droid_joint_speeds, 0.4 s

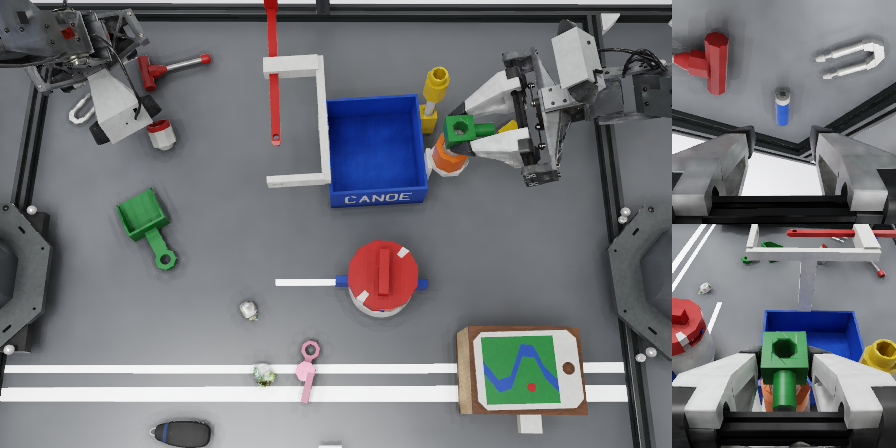R joints -55 -8 59 99 51 -138, 153 -153 156, -7 93 -37, 100 7 1, 32. L joints 50 4 41 41 43 78, 309 330 61, 41 24 -88, -51 86 -1, 42. Camera -158 -16 821, 29 1 -96, 0 -100 -1

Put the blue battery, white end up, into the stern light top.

[0.00, 0.10, 0.03, 0.09, 0.02, -0.16, 1.00, 0.00, 0.00, 0.00, 0.00, 0.00, 0.00, 0.35]
